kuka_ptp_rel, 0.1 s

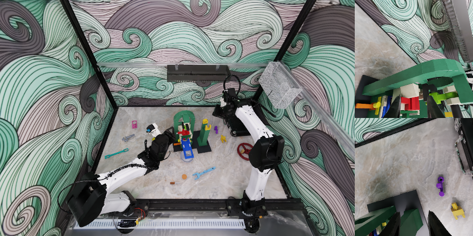R joints 11 113 108 -55 -6 25, 482 -193 198, 49 20 -85, -14 -94 -30, 37. L joints -42 73 39 18 -26 -64, 342 95 223, 94 -25 -24, 5 -58 81, 34. Camera -126 57 887, 64 0 -76, 0 -100 0

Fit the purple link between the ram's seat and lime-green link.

R: PTP_REL {A1 0.20, A2 1.43, A3 0.58, A4 -0.40, A5 1.19, A6 -0.87}
R: GRIP(38.1)
L: PTP_REL {A1 1.28, A2 -0.26, A3 0.39, A4 -1.39, A5 0.77, A6 1.68}
L: GRIP(34.7)
